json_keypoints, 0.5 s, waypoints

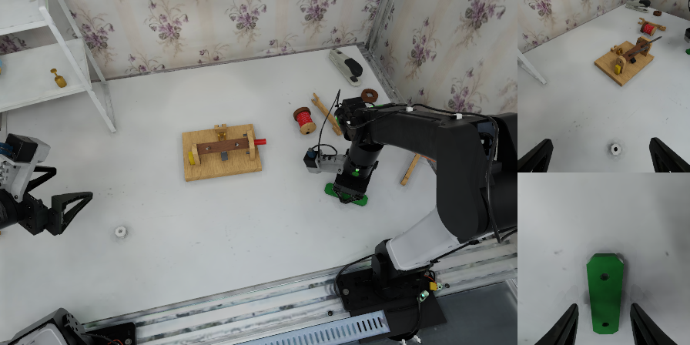R 220 -298 25, -1 -1 -100, 81 -59 0, 51. L 245 259 207, 60 -60 -53, -71 -71 -1, 92. Camera -115 -8 712, 52 -12 -84, -21 -98 0
{"right": {"points": [220.9, -296.8, 144.6, 191.5, -276.7, 24.7, 248.6, -318.3, 24.6]}, "left": {"points": [173.2, 330.4, 270.7, 205.8, 219.1, 206.8, 285.1, 298.2, 207.7]}}

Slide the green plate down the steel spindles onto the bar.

{"right": {"points": [221.5, -297.0, 135.5, 192.7, -276.3, 15.4, 250.3, -318.9, 15.6]}, "left": {"points": [173.7, 330.5, 271.2, 205.8, 219.2, 207.0, 285.1, 298.0, 207.4]}}
